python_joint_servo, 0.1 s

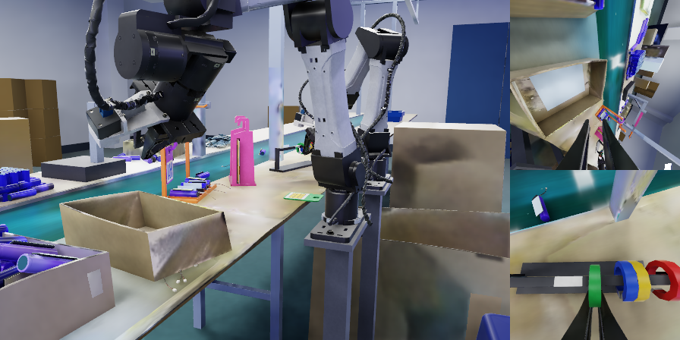R joints -47 80 35 -9 -19 -24, 261 -422 56, 61 -18 -77, -29 -96 0, 9. L joints 71 106 92 -74 46 -8, 230 513 179, 68 -22 -70, 69 -12 71, 19. Camera -165 1025 258, 39 -90 -18, -92 -39 0
right.servo_j([-0.820, 1.401, 0.603, -0.152, -0.326, -0.418])
right.gripper.move(0.009)
left.servo_j([1.231, 1.850, 1.599, -1.285, 0.795, -0.138])
left.gripper.move(0.019)

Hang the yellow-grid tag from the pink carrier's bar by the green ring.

right.servo_j([-0.863, 1.362, 0.463, 0.210, -0.453, -0.388])
right.gripper.move(0.000)
left.gripper.move(0.020)
